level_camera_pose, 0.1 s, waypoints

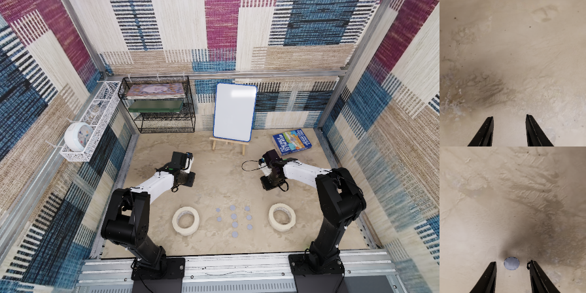R 221 883 465, -8 98 20, 92 0 38, 33. L -170 840 486, 13 88 47, 96 0 -27, 37. Camera 908, -1 78 63, 100 2 0
R555721366492598520592500538033 L458710371513588547596500473037

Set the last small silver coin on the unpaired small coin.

R556724365492598516593501538033 L458710371512588547596501473037
